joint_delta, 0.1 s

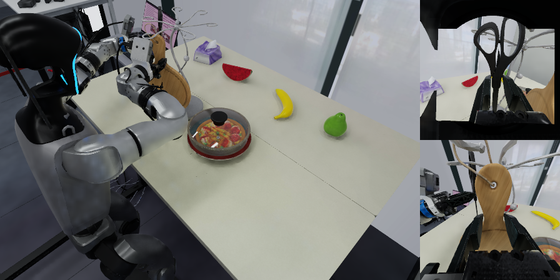R joints -94 -14 70 -1 88 2 -68, 349 139 248, 90 43 -8, 42 -90 -5, 37. L joints -58 59 -5 50 -54 15 -61, 425 245 252, 77 -62 14, -64 -75 16, 21. Camera -75 -530 666, 49 51 -70, 72 -69 0

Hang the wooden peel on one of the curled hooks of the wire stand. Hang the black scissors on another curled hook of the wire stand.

R513488496471502492482463 L513498505469490499494479
